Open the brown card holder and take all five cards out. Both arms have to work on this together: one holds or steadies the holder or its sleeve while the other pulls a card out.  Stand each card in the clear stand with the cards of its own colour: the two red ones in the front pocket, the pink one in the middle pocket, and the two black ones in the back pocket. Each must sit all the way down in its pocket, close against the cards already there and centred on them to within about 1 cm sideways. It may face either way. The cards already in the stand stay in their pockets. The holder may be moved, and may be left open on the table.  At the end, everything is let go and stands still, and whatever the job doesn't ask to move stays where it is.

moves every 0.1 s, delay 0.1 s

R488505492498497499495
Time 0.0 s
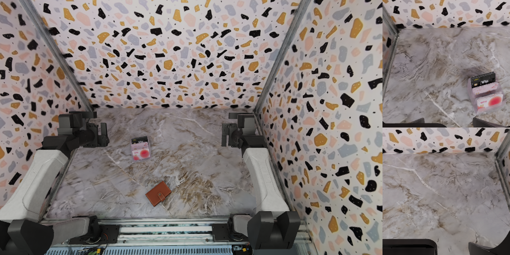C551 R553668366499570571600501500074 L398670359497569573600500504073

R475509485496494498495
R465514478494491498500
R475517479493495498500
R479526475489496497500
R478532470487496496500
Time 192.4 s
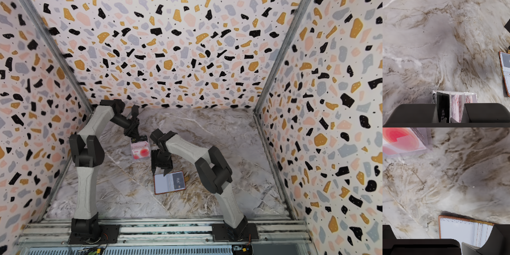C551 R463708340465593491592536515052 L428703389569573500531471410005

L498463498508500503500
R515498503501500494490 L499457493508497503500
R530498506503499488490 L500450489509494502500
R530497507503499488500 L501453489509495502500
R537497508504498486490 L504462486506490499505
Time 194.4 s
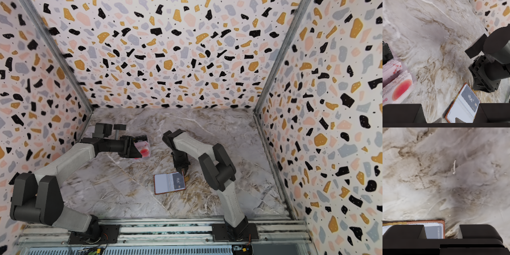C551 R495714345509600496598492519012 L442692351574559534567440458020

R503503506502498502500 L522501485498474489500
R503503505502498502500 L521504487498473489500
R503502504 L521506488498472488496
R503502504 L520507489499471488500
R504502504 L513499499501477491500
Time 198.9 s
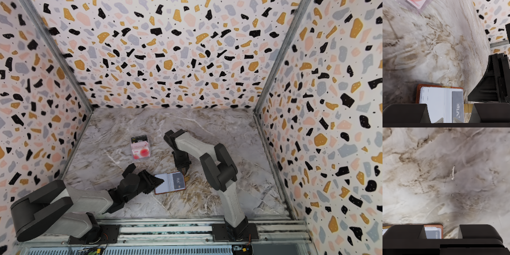C551 R496715347507600499598494521012 L471713331553550568555418517015

L503496500
L503496500
L503496500
L503496500
L503496500
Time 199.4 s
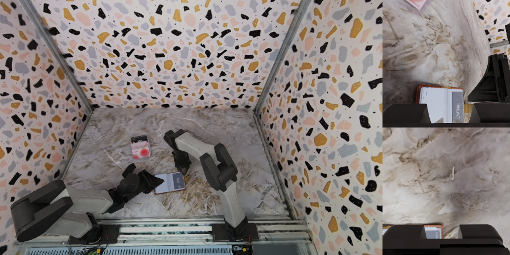C551 R496715347507600499598494521012 L471713331553550569555418517015

L503496500
L502496499
L502497499
L502498499
L502498499
L501498499
L501498498
R499504500 L501498498
R499510500 L501498498
R499515500 L501498498
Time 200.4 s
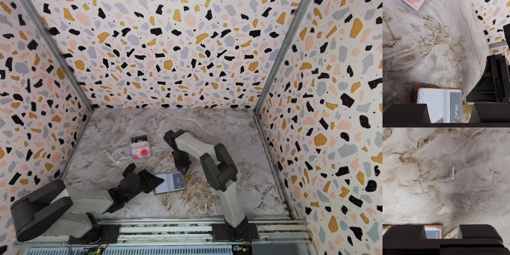C551 R496715347506600499598494521012 L471713331553549569554418517015

R499518500 L501498498
R498515501 L501498498
R498513501 L501498498
R498512501 L501498498
R498512501 L501498498
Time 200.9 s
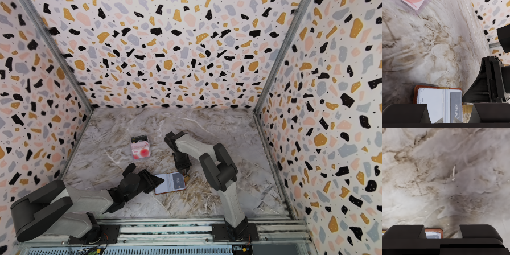C551 R496718346506600499598494521012 L471713331553549569555418516015

R499512501 L501499499
R498512501
R499513501
R499513501
R494512500
R489512500
R485512500
R484512501
R481512501
R480513501
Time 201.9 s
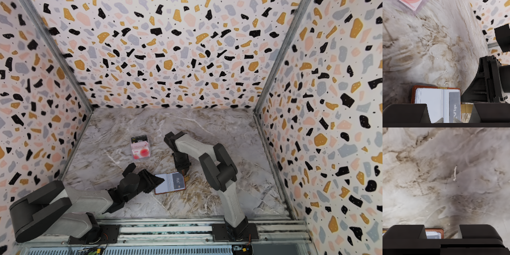C551 R495718346506600500598494521011 L471712331554548569554418516015

R480514501
R481515501
R484515501
R487516501
R489517502
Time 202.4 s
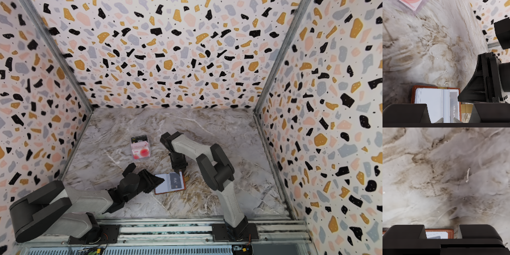C551 R492717346506600500597494522011 L471712331554548569554418516015

R490517502
R490517502
R490517502
R490517502
R500500500500500500500
R500500500
hold
